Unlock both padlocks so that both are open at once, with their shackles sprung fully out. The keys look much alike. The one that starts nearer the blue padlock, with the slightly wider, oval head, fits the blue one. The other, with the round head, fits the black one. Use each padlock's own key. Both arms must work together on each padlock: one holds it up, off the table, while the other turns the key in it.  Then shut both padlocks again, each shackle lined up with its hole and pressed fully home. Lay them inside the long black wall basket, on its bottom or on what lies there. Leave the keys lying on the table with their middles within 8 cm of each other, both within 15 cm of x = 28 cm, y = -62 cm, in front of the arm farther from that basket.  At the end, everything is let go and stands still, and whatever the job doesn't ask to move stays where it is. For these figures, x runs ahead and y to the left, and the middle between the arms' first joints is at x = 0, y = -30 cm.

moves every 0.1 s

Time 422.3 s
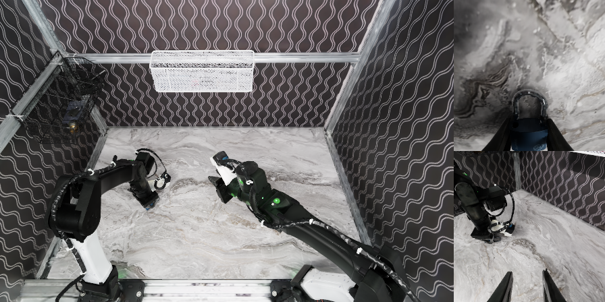C551 R491658356436539566571497570032 L423722363499600499571500430037

L499505496499499500463
L499505496499499500463
L499505496499499500463
L499505496
L499505496
L499502496
L499499496
L499490496
L499482496
L502471497501499498490
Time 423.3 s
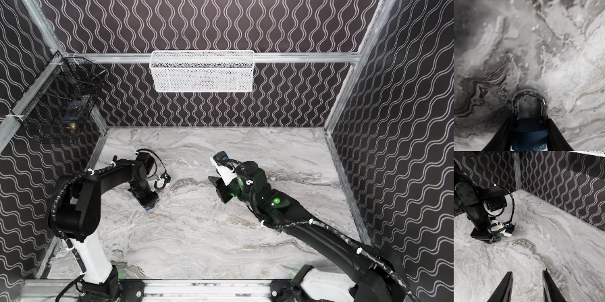C551 R491658356436539566571497570032 L423722363499600498571500430037

L505459500504499497490
L516450505511499491490
L525447507516499487490
L537451506521498480490
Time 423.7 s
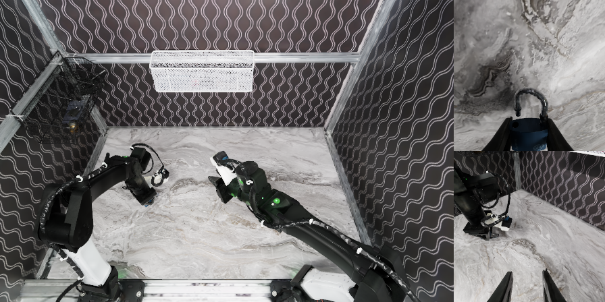C551 R491658356436539566571497570032 L426711363505600506571501430037

L546457504524498476490
L554462504526499472490
L557460510529499469490
L559456517532498467490
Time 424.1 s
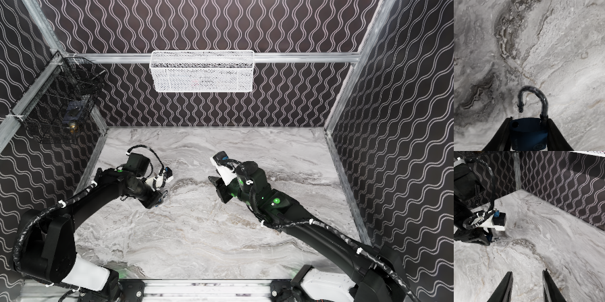C551 R491658356436539566571497570032 L439704360526593526571499430037

L560452520534498466490
L562447522535498465490
L562442523536499465490
L562437524538499464490
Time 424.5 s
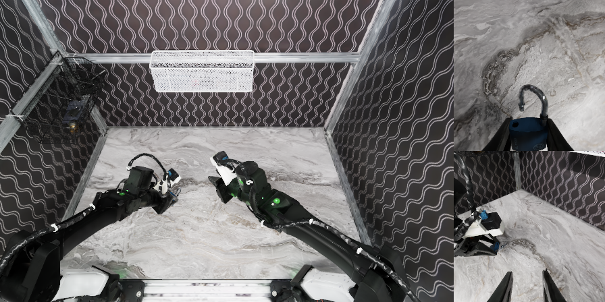C551 R491658356436539566571497570032 L455699360547575546571498430037

L561432525539498463490
L560427524540498461490
L557421524541497461490
L550422524539496463490
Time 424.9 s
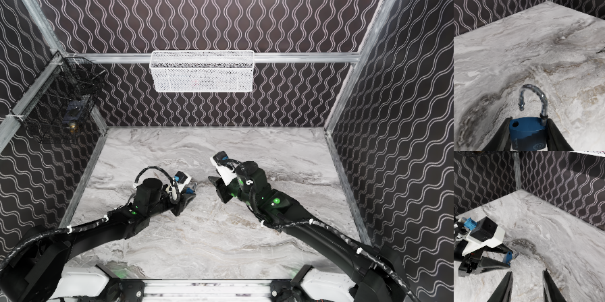C551 R491658356436539566571497570032 L470693362563550560570498429037

L544423521537496464490
L532425517532496468490
L522428513529496472490
L511435509523497478490
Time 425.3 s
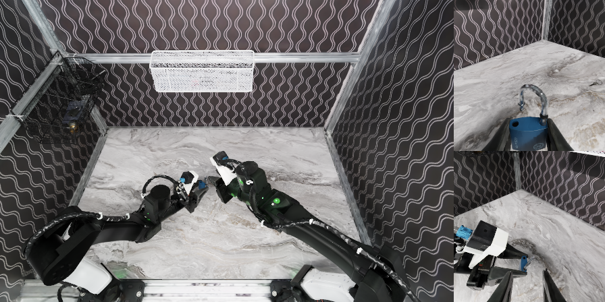C551 R491658356436539566571497570032 L482685366569521569571499429037

L505444506518497482490
L502454504513498486490
L502461502511499489490
L502466501510499490490
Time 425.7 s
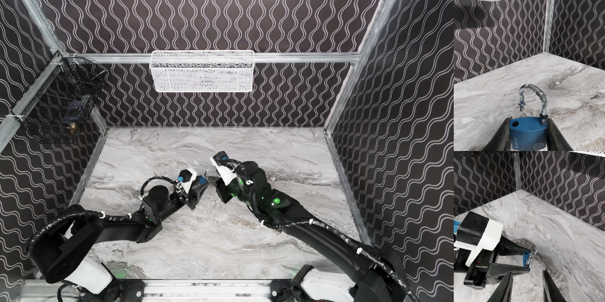C551 R491658356436539566571497570032 L482680367569514571572500431037

L502467501509500490490
L502469501509500491490
L501474501507500493490
L501479500506500495490
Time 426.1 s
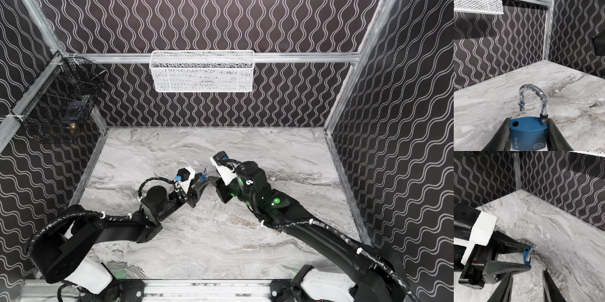C551 R491658356436539566571497570032 L483676367569507572572499431037

L501484500504500496490
L501488500503500497490
L501491500
L501494500
